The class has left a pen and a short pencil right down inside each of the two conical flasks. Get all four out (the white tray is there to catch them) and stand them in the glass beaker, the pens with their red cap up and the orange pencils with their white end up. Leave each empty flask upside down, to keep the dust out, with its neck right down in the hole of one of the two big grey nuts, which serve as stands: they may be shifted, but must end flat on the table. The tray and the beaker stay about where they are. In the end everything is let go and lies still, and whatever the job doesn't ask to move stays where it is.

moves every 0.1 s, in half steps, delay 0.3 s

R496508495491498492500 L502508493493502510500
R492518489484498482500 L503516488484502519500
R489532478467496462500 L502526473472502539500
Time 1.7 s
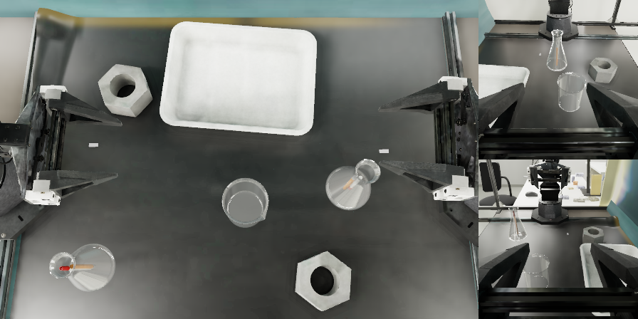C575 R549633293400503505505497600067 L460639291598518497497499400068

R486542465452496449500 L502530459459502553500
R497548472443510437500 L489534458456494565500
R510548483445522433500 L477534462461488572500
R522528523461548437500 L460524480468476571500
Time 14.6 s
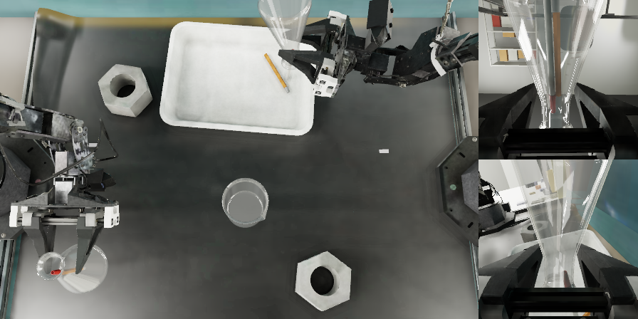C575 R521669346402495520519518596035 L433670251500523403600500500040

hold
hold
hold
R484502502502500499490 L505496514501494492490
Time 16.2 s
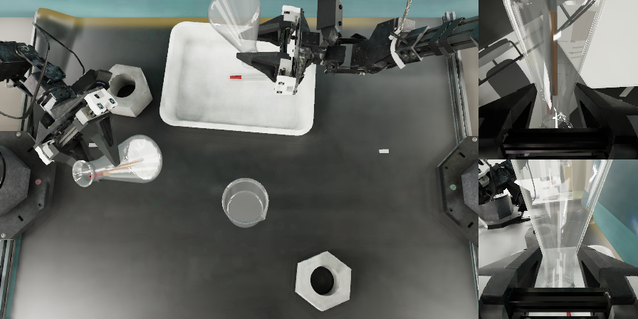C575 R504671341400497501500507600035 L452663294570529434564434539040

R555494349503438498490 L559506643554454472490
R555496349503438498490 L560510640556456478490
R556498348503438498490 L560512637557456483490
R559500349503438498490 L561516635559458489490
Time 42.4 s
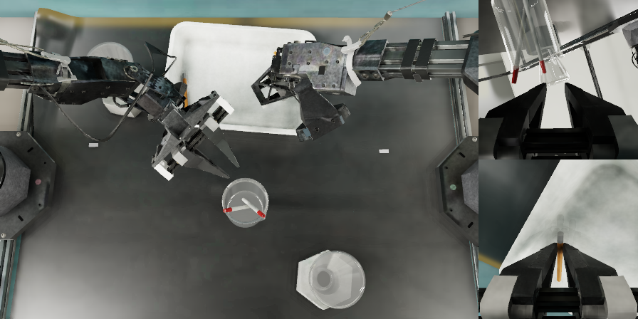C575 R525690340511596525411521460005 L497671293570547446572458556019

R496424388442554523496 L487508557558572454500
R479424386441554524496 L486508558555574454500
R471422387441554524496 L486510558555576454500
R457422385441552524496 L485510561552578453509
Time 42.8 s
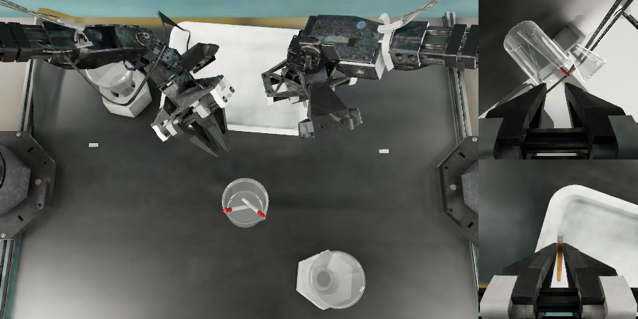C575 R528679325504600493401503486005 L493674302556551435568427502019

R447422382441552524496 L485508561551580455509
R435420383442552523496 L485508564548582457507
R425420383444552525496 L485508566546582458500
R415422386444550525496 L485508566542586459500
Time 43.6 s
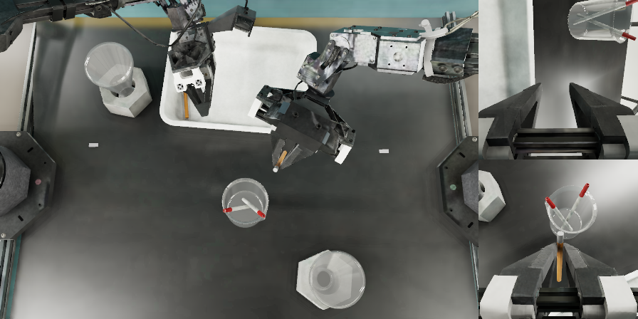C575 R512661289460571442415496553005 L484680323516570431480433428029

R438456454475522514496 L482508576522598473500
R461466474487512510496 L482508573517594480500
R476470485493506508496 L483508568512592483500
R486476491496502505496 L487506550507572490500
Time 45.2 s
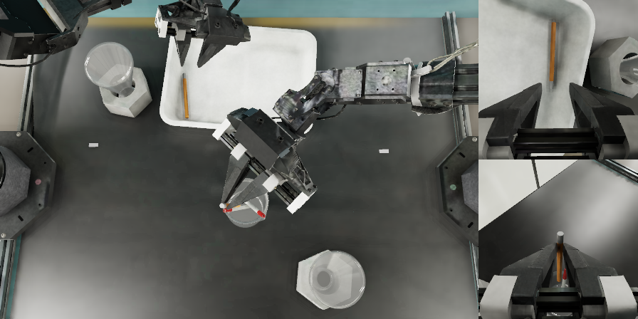C575 R497652276440550438430502571005 L476687347469583454409459488029

L500494500
L500496500
L500496500
hold
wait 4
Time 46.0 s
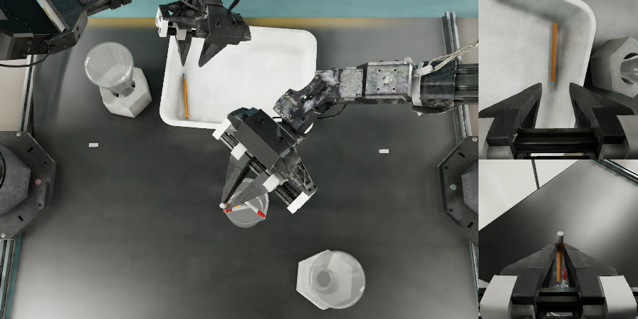C575 R497652276439550438429502571005 L476686347469583454409460489029

hold
R501514512 L490508503
R501524522502500499496 L482512506500500497500
R507556530 L476530508501504492490
R512590533500502493496 L470546510502506486490
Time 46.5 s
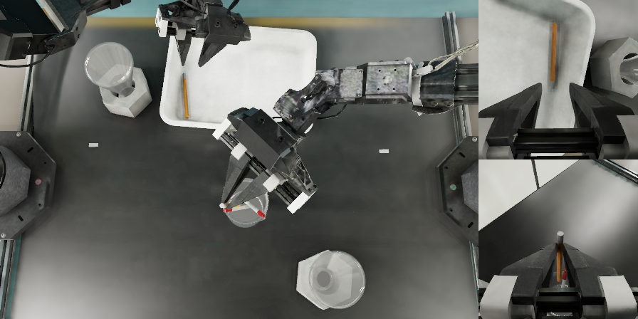C575 R497652276439550438429501571005 L476686346469583454409460489029

R519608528497502492496 L470564510502504489490
R521614524497502492496 L470574507501502492495
R520602520497504492496 L480572503
R520588517497504492496 L484564502
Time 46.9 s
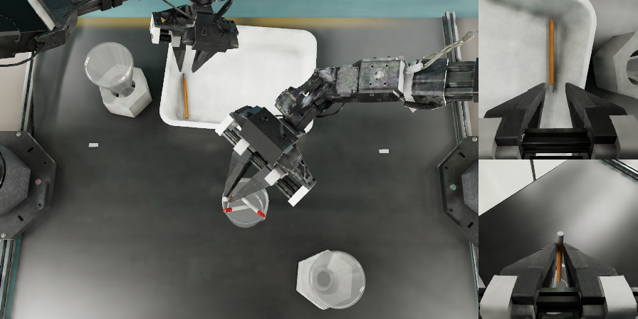C575 R498661280439550439428499570005 L473693346473585455406467493018

R516566511495502494496 L488550501
R513548508495502494496 L490542503
R511532504495502494496 L487534502498498507500
R511524502498500494496 L487532502498498507500
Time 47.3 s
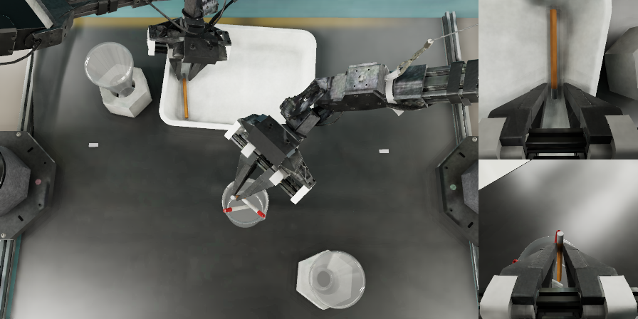C575 R500674283439551439429499570005 L471701346477587457404471493016

R510520500498500494515 L487532502498498507500
R508520501498500494515 L487532502498498507500
R510518503498500494511 L487532502498498507500
R508518501 L487532500496498508500
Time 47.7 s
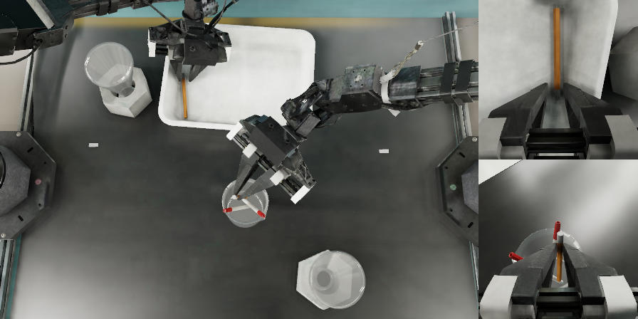C575 R501675283439550439429500571008 L471701346477587457404471493016

R512502506 L487530502498498507485
R516486511 L487530500498498507485
R531462522498504501500 L486528501496498508495
R547438530501508504500 L487526500496498508500
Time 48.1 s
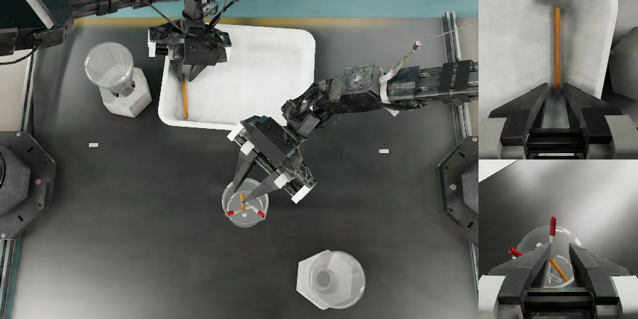C575 R502677284440551438429502570018 L472702346477587457404472493006

R572430533506516511500 L488516501496498505500
R590430533511522514500 L491506502
R606434528512528516522 L496482501501500504496
R613438528512534516522 L503456500
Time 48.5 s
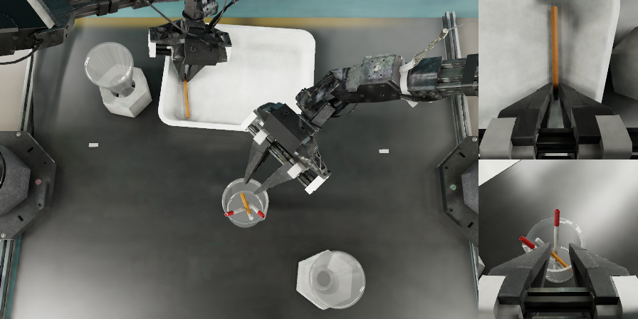C575 R510670288437551441432501574018 L472702346477587457404472493005

R616446525509536516527 L510426483510504497496
R616448525509538516516 L519402468521510492496
R609452526508536514509 L532396439534520485496
R602454523508532514500 L543402423543526480496
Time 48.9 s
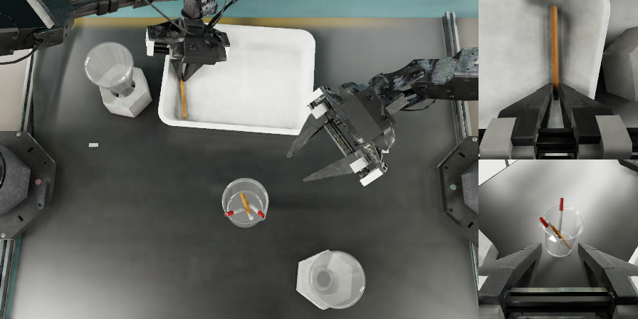C575 R530658292422547459448488584046 L470697346475587457405469493005

R574466519507522510500 L549408411550530477496
R551478515505516506500 L552412409555532477496
R525494506500508500500 L553416408558534474496
R508502504 L556420408560534473496
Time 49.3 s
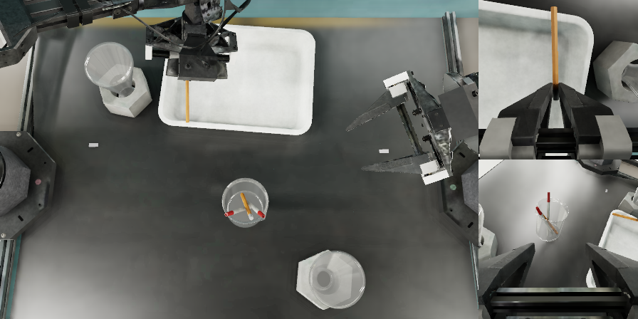C575 R548648296411540478467478592055 L477680334480597483402480501005

R500508503 L558428407561534472496
R498508504 L559432406561536472496
R497508502 L564436402564538472496
R497508502 L569440399567538470496
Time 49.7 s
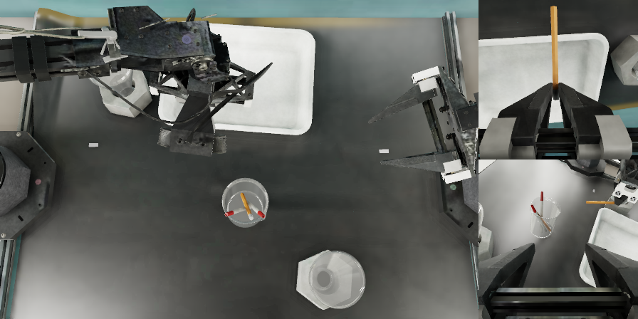C575 R551646296410539481470476592055 L487666318495598521402492516005

R497508502 L570448400564536469496
R498506501 L570454403562536469496
L558470427548528477496
L545482449535520484496
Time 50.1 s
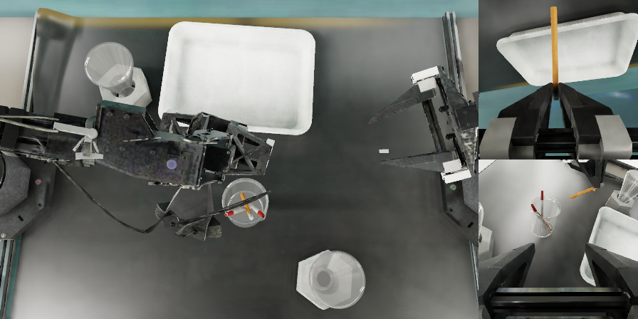C575 R551647296410540481470477593055 L498655300519582554407498537005

L529490476520510490496
L520494490511504494496
L515494496
L513496498
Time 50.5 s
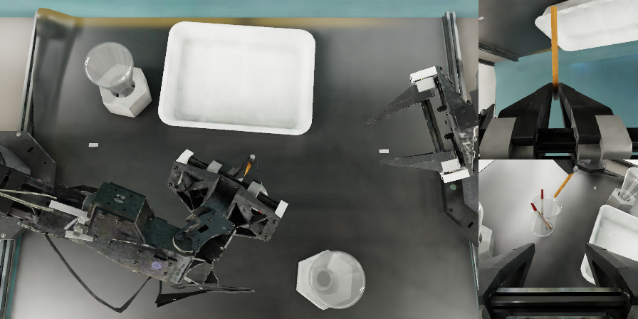C575 R551647297410540481470478593055 L505652289535565567413497549005

L512498499
L512498499
L509498498
L506498498
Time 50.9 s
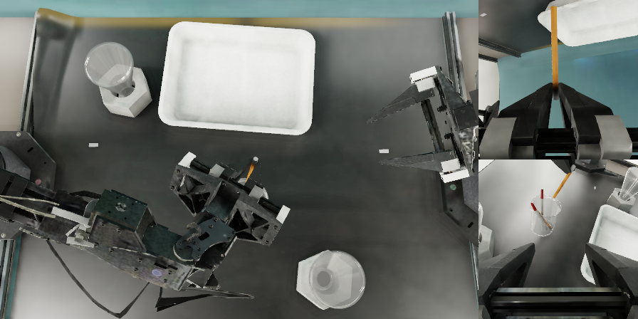C575 R551647297410540481470478593055 L505651289536564568413496549005

hold
hold
hold
hold
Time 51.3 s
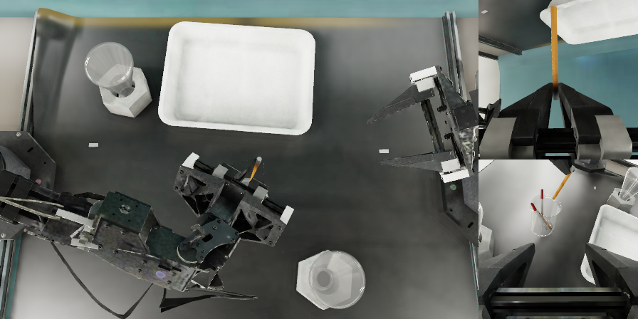C575 R551648297410540481470478593055 L506651289536563568413497549005

L490514503
L478526507
L468558507501500504496
L464578502
L467588492
L472596486
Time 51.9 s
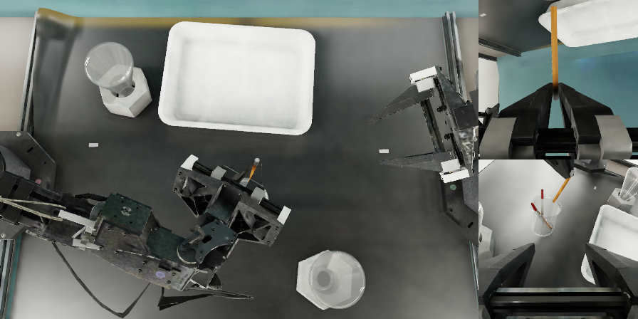C575 R551648296410540481470478593055 L504656290536563569413497549005

L478590487
L482578489
L485554494
L486538498
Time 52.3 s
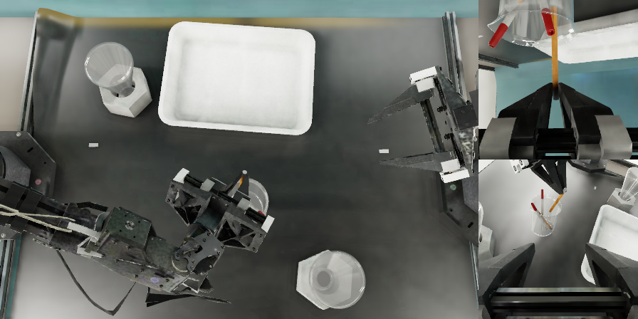C575 R551648296410540481470478593055 L501670287537564568413498549005

L487524502
L490514503
L491510504502500503515
L491508504502500503515
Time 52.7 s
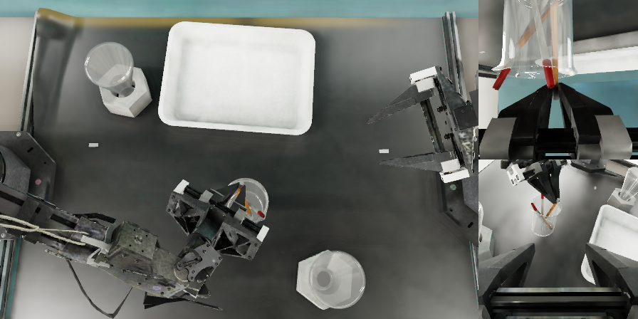C575 R551648296410540481470478593055 L500677286537563568413498549005

L491508504502500503511
L491508504
L493492498
L496474488500502500500
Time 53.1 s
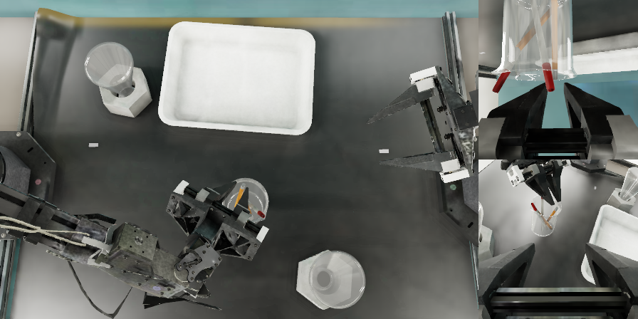C575 R551648296410540481470478593055 L500677286537563568413497549018

L492450476
L488428467
L483402458495500494518
L481390454496500495518
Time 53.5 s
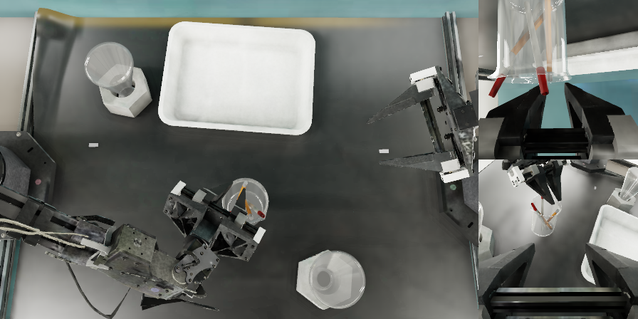C575 R551648296410540481470478593055 L498676285535563569413494550018

L480388457496498495528
L482392459496498495519
L484414469496498495512
L490432477496498495500
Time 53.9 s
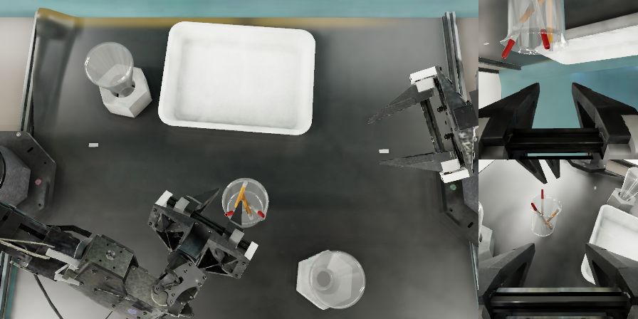C575 R551648296410540481470478593055 L494662278536563569413495550043

L496456488496500495500
L501470494496500495500
L503476498
L503478498
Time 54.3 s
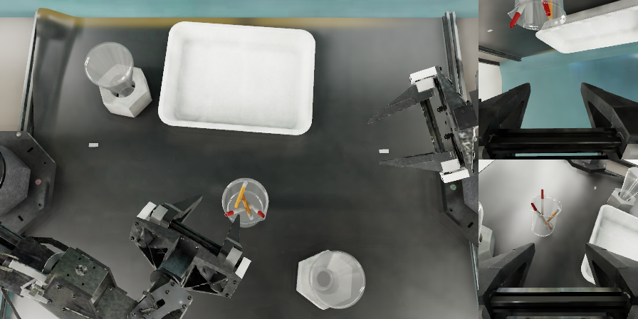C575 R551648296410540481470478593055 L492653273535563569413495549055

L503480498
L502480499
L502484499
L502490499
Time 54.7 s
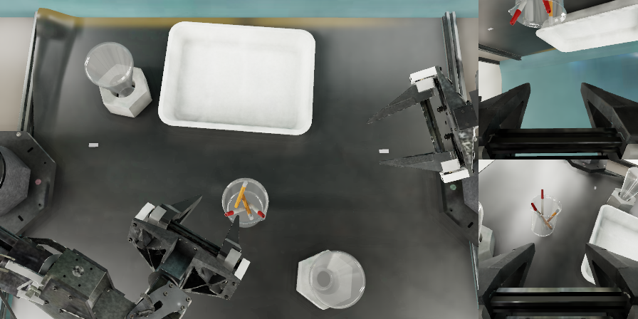C575 R551648296410540481470478593055 L492652273536563569413495549055

L500496500
hold
hold
hold
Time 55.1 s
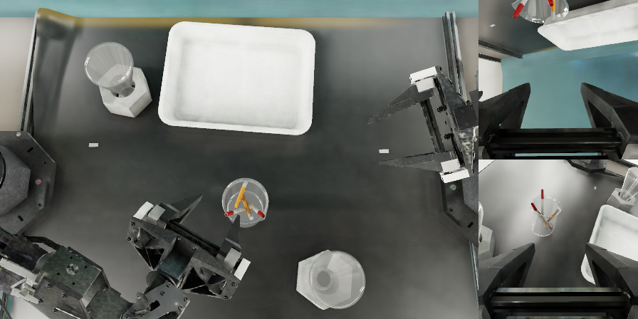C575 R551648296410540481470478593055 L492650273537563568413497549055

hold
hold
hold
hold
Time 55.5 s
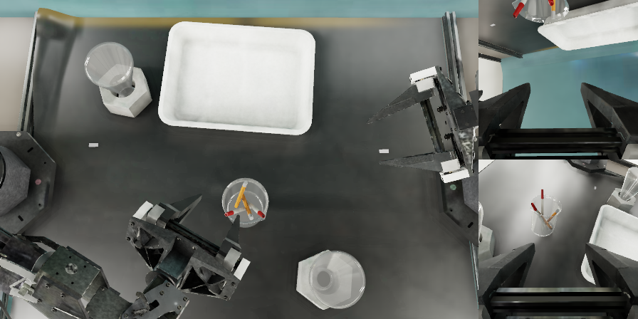C575 R551648296410540481470478593055 L492650273537563568413497549055

hold
hold
hold
hold
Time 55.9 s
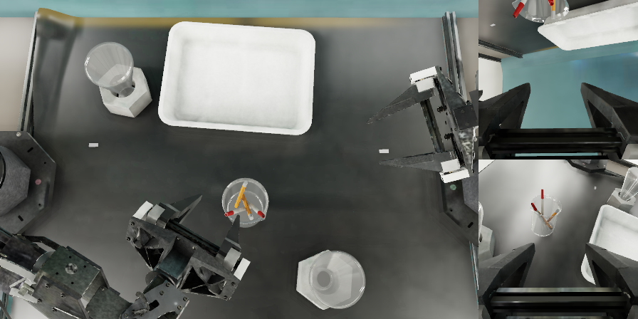C575 R551648296410540481470478593055 L492650273537563568413497549055

hold
hold
hold
hold
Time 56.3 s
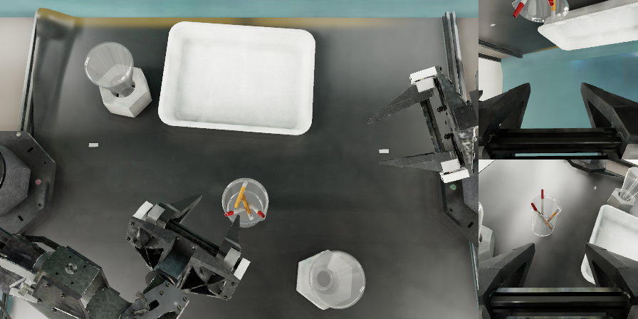C575 R551648296410540481470478593055 L492650273537563568413497549055

done
